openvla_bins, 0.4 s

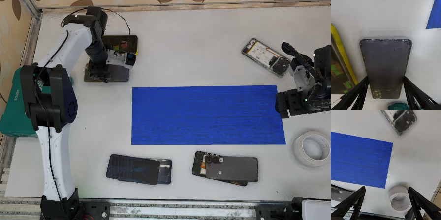R 360 -14 765, 2 13 99, 99 -17 0, 92. L -205 -137 956, 6 36 93, -2 93 -36, 74. Camera 847, -6 -37 -93

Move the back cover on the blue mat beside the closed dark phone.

128 128 128 128 128 128 250 128 128 128 128 128 128 194
